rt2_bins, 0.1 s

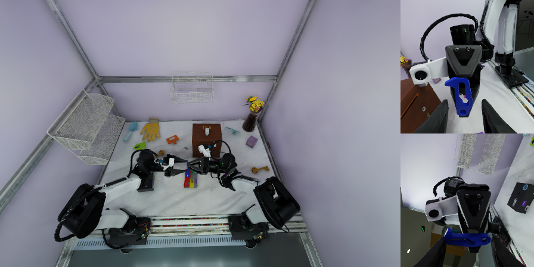R 218 -9 247, 3 100 8, 24 7 -97, 58. L 219 17 241, -4 -100 -2, -97 5 -25, 42. Camera -109 -49 904, 63 -2 -78, -3 -100 0

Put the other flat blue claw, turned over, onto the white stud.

0 128 128 128 128 128 128 118 128 128 128 128 128 128 161
